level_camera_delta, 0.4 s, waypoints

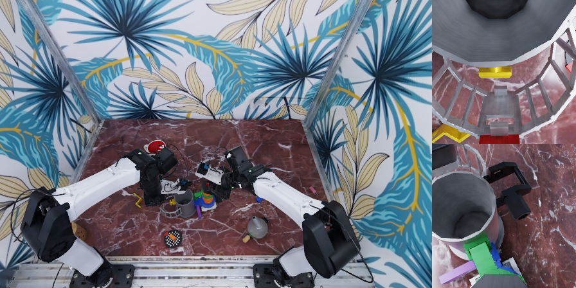R -19 734 378, -68 71 16, 22 -1 98, 42. L -201 757 332, -2 100 -1, 26 -1 -97, 26. Camera 883, 1 78 62, 100 -1 0

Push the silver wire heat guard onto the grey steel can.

R500500500500500500486 L519500505501501498487
